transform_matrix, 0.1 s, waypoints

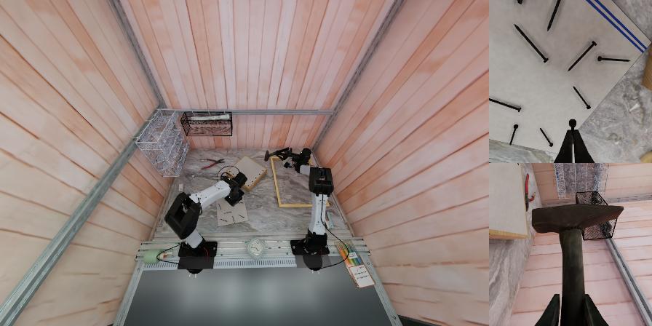R 552 -187 174, 30 95 5, 6 -7 100, 21. L 246 99 71, 11 -11 -99, 69 -70 16, 1. Camera -114 66 878, 63 -2 -77, -2 -100 1
right matrix: -0.951 0.061 0.302 0.552 0.297 -0.070 0.952 -0.187 0.080 0.996 0.048 0.174; gripper: 0.021
left matrix: 0.713 0.693 0.109 0.246 0.701 -0.704 -0.114 0.099 -0.002 0.157 -0.988 0.071; gripper: 0.001

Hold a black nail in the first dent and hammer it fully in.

right matrix: -0.949 0.072 0.306 0.552 0.301 -0.071 0.951 -0.187 0.090 0.995 0.046 0.170; gripper: 0.000
left matrix: 0.805 0.435 0.404 0.295 0.518 -0.847 -0.121 0.068 0.290 0.306 -0.907 0.111; gripper: 0.000
